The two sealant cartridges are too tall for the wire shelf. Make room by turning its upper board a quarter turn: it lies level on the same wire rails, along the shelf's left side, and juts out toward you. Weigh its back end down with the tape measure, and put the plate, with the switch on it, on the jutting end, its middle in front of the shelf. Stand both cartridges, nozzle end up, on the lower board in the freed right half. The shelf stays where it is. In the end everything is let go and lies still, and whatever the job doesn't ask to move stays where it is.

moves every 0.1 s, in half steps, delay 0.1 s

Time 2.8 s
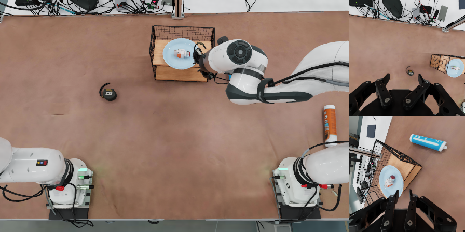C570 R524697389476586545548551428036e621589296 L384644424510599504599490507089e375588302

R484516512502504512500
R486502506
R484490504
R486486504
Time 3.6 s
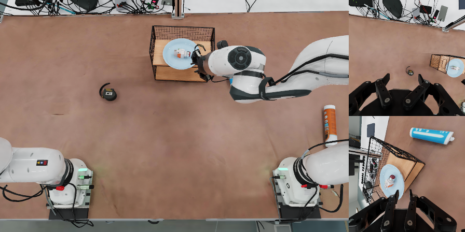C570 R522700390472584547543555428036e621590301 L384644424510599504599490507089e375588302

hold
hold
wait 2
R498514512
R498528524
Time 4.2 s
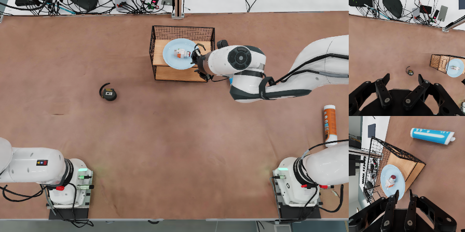C570 R522700391472584547543555428036e621590301 L384644424510599504599490507089e375588302

R496540530
R490548534
R484546530
R480542526
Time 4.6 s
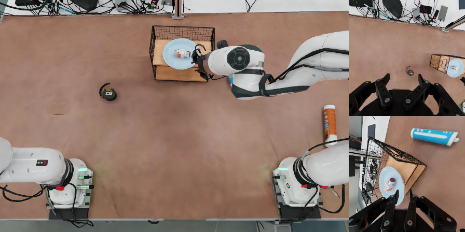C570 R523705394472583548543555428036e620592306 L384644424510599504599490507089e375588302

R478536522
R478530520
R482520514
R486510510e484508508
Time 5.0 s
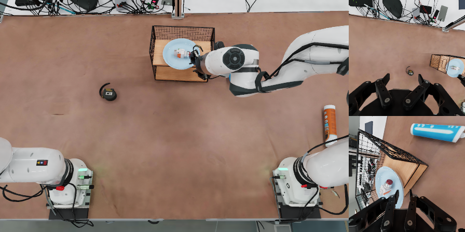C570 R521710397472584547543555428036e618595312 L384644424510599504599490507089e375588302

R490502506500500500464e488504500
R494496504500500500464
R494494500500500500465
R498494500500502502479
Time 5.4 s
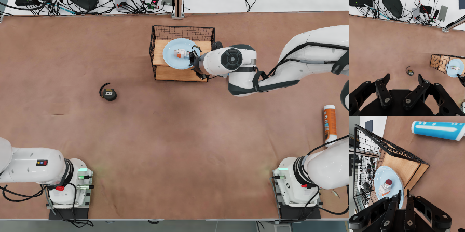C570 R520712398472584547544555429013e616596313 L384644424510599504599490507089e375588302

R500496500498502502494
hold
hold
hold
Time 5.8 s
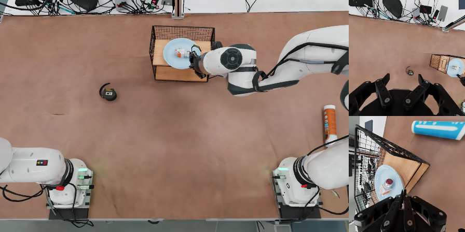C570 R520711399472584547543555428004e616596313 L384644424510599504599490507089e375588302

hold
hold
hold
hold
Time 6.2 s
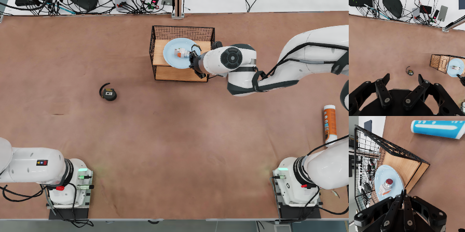C570 R519711399472584547542555428004e616596313 L384644424510599504599490507089e375588302

hold
hold
hold
hold
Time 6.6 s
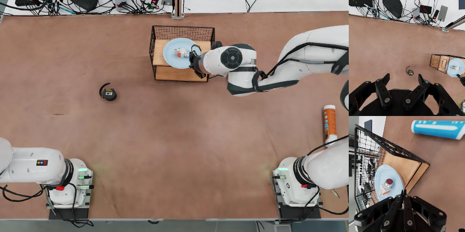C570 R519711399472584547542555428004e616596313 L384644424510599504599490507089e375588302

R502484496 L520502490510502502463
R502468494 L540506482518502506463
R508436490 L568508464532506512463
R516404490 L588508440540506516479
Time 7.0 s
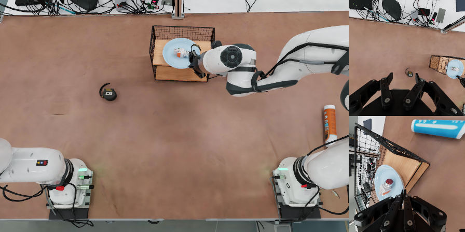C570 R518710398471584546542554427004e616596312 L387645425510599508599490505065e375588299

R530384488 L600510418546508524494
R544378488506502494496 L606512402552510528500
R560388484506504492496 L610520396554514534500
R570402480506504492496 L612528394556516538500
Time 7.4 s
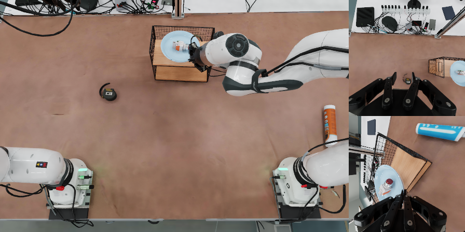C570 R518695398469584545542555428004e620592304 L405646419502595530600499499052e378585282

R586420480504504492496 L612538398556520542500
R598432480504504494496 L612544406554522544500
R622450480504506494496 L608550414550526546500
R640462480504506494496 L604552424548530548500
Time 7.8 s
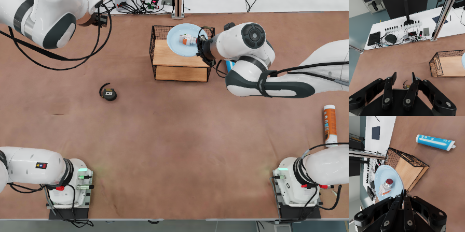C570 R527684396469584546542555428004e624587290 L426652406488583554597520490052e381586263

R652476478504508494496 L598554436546532548500
R654482474504506496496 L592556446544534548500
R648486470502506496496 L588560454542534548500
R644488468502506498496 L586560460540534546500
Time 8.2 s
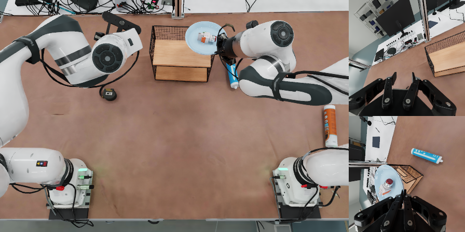C570 R548681395472584547541554427004e629585277 L445663395482566573587546481052e388588256

R640488468 L582558468538534544500
R638488466 L580556474536534542500
R636488466502504500496 L576554482532532540500
R632488464 L574554486530530536500
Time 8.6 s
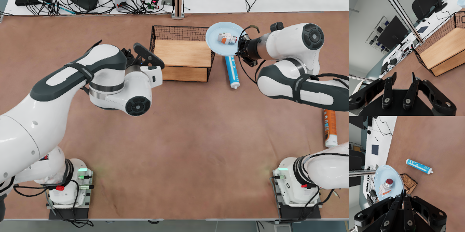C570 R569681393474584548539554426004e637585266 L460675388484549586570567475052e398591254

R630488462 L574550492530528534500
R628486462500502500496 L576544496532528532500
R626486462e550530408 L580542500534528534500
R624484464500502502496 L584542502536528534500
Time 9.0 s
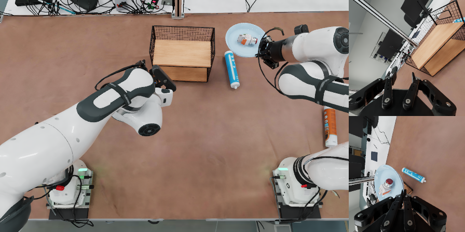C570 R590682391476584549538554425004e645587257 L472687384491538592555579472052e409596255

R610484468 L598554504544528540500
R600484474 L614566508548530542500
R564484480 L626578516554528546500
R536486486 L634586526558528548500
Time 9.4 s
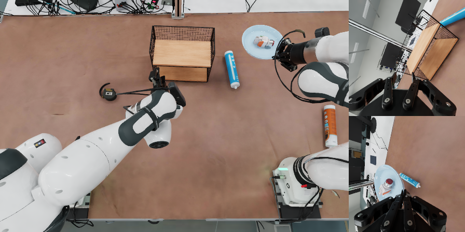C570 R606681388476584549537554425004e650591249 L485697381499525597537590477052e424607251

R514486490 L630586552560522550500
R506488492 L624584570562516550500
R506488494 L596566584554510542500
R506488494 L570552588544504536500
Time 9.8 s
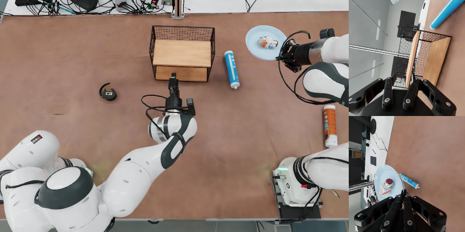C570 R608681387475584549536555425004e651592246 L501710385505501600513599498052e443633247

R506486494 L542528568528500522500
R506488496 L526506542518498512500
R506492498 L516492518510498506500
R504496500 L510484502506498504500
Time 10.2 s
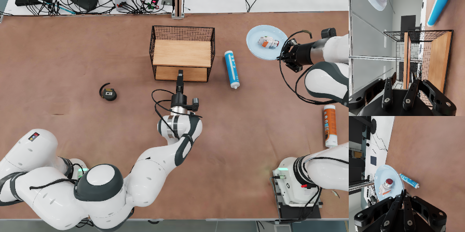C570 R609680386475584549536555425004e651592245 L507717395508488599502599512052e451651251

L504486500
R500504500 L500486500
R500506500 L498488502
R500504502 L498492500
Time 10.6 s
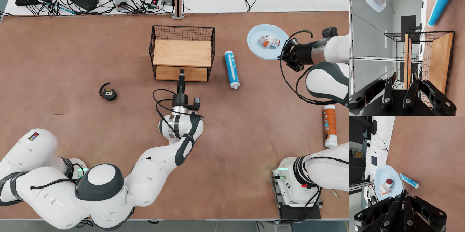C570 R609679386475583549537555425004e651593244 L509716395507487599501599513052e451652252

R502504502 L500496498
R502502504
hold
hold
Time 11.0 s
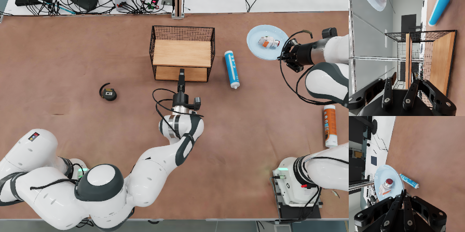C570 R609679386476584549538555425004e651593244 L509715395507487599501599513052e451652251

hold
hold
hold
hold
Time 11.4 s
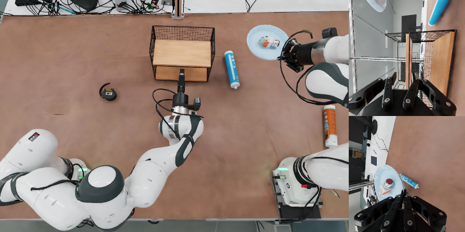C570 R609679386476584549538555425004e651593244 L509715395507486599500599514052e451653251

hold
hold
hold
hold
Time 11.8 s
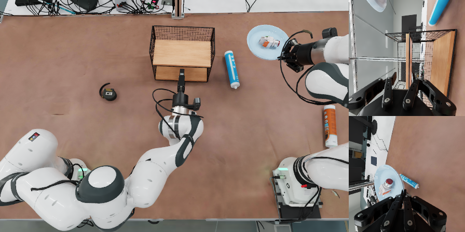C570 R609679386476584549537555425004e651593244 L508715395507485599500599515052e451653251

hold
hold
hold
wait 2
R498498502
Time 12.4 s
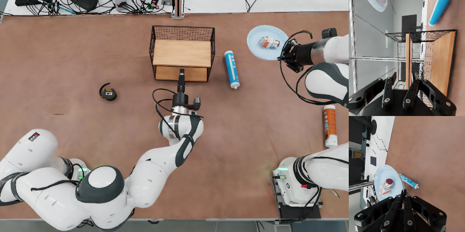C570 R609680386476584549537554425004e651593244 L508715395507485599500599515052e451653251

R498498502
R498498502 L498500520502500498500
L498498538506498498500
L496498558510498500500
L498500574512498500500
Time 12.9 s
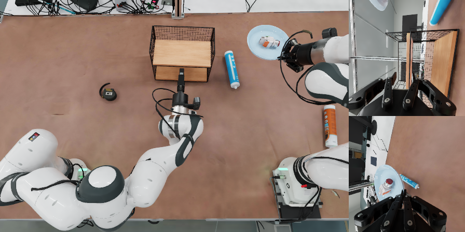C570 R609680386476584549537555425004e651593244 L508714396507485599501599515052e452654252

L502502582514500500500
L508502582514500500500
L512502574514502502500
L516500568514502502500
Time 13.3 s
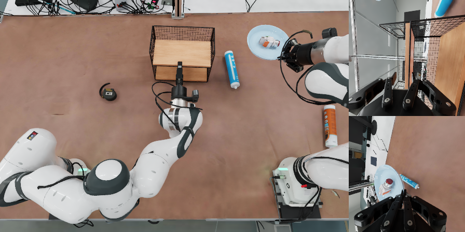C570 R609680386476584549537555425004e651592244 L506714406504480598502598520052e454659257

L516496560512502502500
L516494556510502500500e510522556
L514494554508502500500e510514556
L512492554508502500500
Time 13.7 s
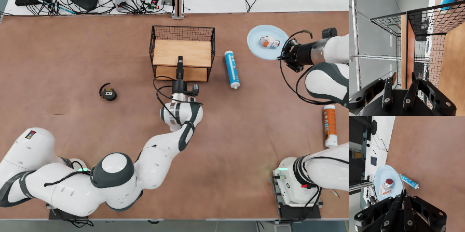C570 R609680386476584549537555425004e651592244 L507713414504476597502597524052e455664263

L512496542506504502500
L514498530506504504500
L514500518506506504500
L514500512504506504500
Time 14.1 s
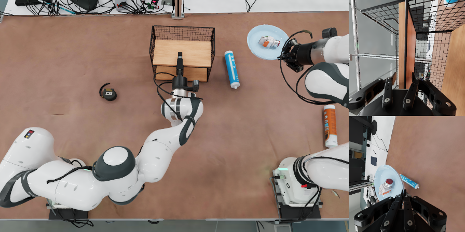C570 R609680386476584549537555425004e651592244 L507713418503475597503597525052e456664267

L514500510504506504482
L512500510504504504482
L508500510504504504482
L504498510
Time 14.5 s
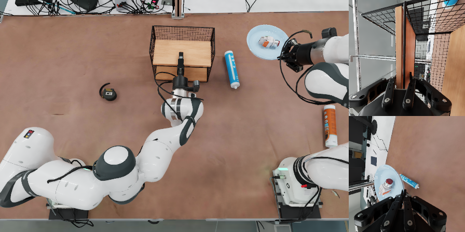C570 R609680386476584549537555425004e651592244 L508713419505475597502597525035e456665268

L502492508
L502492504
L502492500
L502492498
